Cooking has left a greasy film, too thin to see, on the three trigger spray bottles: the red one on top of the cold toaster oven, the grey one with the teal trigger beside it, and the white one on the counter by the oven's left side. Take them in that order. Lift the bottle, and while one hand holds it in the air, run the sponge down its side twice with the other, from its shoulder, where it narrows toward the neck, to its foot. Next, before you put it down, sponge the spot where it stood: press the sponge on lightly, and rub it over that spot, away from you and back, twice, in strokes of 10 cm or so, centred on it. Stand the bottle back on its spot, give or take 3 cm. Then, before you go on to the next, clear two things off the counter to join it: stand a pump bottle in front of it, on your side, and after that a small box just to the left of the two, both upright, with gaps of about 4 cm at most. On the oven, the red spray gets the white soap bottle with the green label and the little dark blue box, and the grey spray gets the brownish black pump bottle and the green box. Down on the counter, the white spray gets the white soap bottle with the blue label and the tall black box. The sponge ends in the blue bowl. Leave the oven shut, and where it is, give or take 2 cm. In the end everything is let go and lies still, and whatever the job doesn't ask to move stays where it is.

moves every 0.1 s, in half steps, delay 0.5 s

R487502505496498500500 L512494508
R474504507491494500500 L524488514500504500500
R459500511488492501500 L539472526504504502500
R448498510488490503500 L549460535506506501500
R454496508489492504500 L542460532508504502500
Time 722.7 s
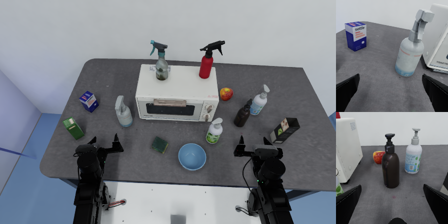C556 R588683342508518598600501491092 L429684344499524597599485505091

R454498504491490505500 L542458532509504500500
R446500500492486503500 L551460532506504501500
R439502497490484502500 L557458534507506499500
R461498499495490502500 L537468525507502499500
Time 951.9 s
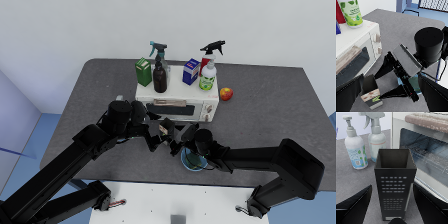C556 R501684349428531562565499576061 L494648337581544540544501410079

R571490497498516499500 L487548518507474490500
R562494497497514496500 L489534517509478491500
R550498498497512496500 L493522514509482491500
R543500499497510496500 L494516513506486492500
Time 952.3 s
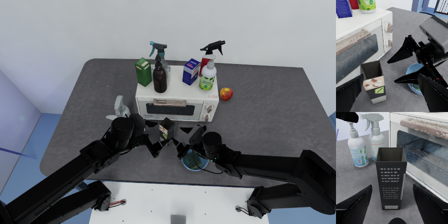C556 R509681345429530564567499574061 L492661339575540553557501418079

R534502499498508499500 L495512511505488494500
R528502498498506499500 L496508507504490495500
R517504497 L497502505504492497500
R514502498 L497502505502494496500
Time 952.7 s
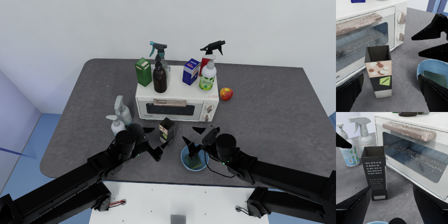C556 R521678345435530570573499568061 L489672340568536564568502426079

R514502498498504499500 L497504505502494496500
R514500498 L497508505502494496500
R517502497 L497506505504494497500
R517502497498504499500 L497504505504494497500
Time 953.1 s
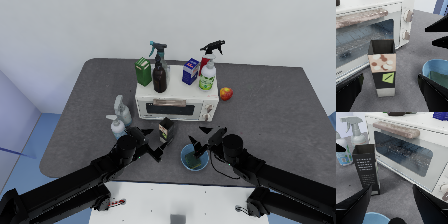C556 R527677345439530573576499565061 L489675341565533568572502430079

R511504496 L497502505504494497500
R505504498 L498498504
R503504499 L500494504
L500494504
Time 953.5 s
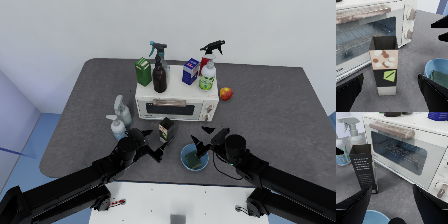C556 R529676345440530574578500563061 L488677342564533570573502432079

L498494504
L498494504
L499496502
L499496502
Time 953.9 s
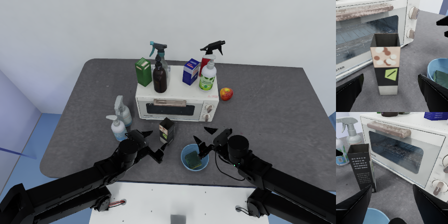C556 R530676344440531574578500563061 L488678342563532571574502433079

hold
hold
hold
hold
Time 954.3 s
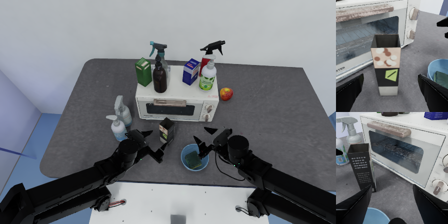C556 R530677344440531574578500563061 L488678342562531572575502434079

L509506513
L518512527
L526514537
L530510544502500496500
L534510544
L536510540
L529508532
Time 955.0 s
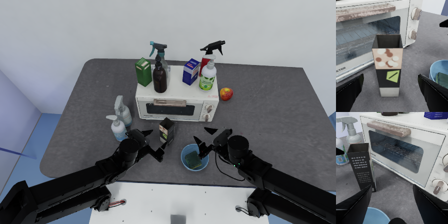C556 R530677344441531574578500563061 L489680345561533572576502435079

L522506524
L512502512502502501460
L505500503502502501460
L503500499502500501460
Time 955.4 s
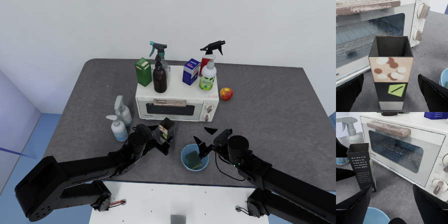C556 R530677344441531574578500563061 L495683353561532572576501435079

L501502498501500503460
L501502498500502500460
L500504500500502500460
L500488500
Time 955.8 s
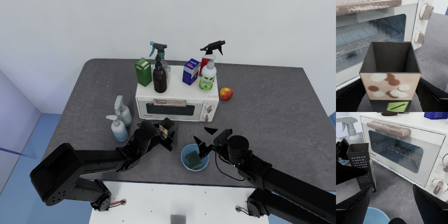C556 R531677344441531574578500563061 L497683356561531572576501435049

L500472500
L495454502
L488442501
L466430506499502502490
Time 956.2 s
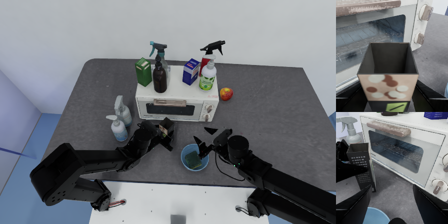C556 R531677344441531574578500563061 L497683356561531572576501435049

L447424508
L434424508499506502490
L428428505498508504490
L428428502498510504490
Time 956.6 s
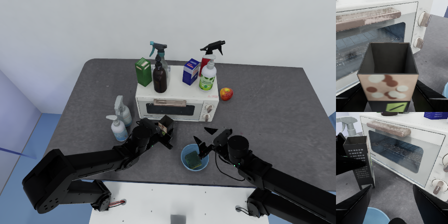C556 R531677344441531574578500563061 L495674356561531573576501435049

L429426503499510502490
L435432501499510502490
L439434497499510502490
L453446495500510500490
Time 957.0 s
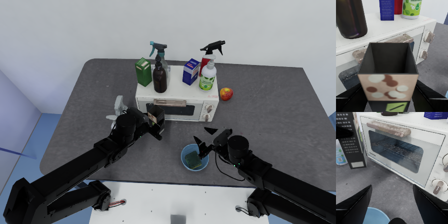C556 R531677344441531574578500563061 L481658359562531572576502435049

L464458496500508500490
L483480494500506500490
L498490495
L504494495
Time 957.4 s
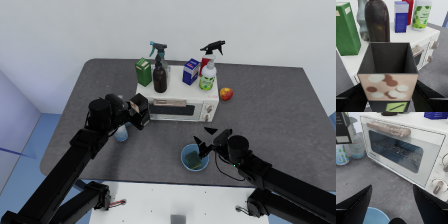C556 R531677344441531574578500563061 L467645361563532571574502433049

L504492497
L504492497
L504492497
L501494498
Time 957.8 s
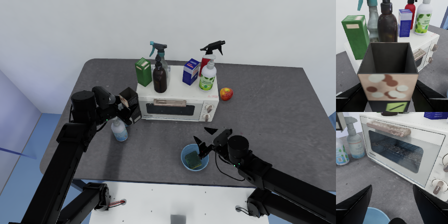C556 R531677344441531574578500563061 L464641361564532569573502432049

L501496498
hold
hold
L493484501
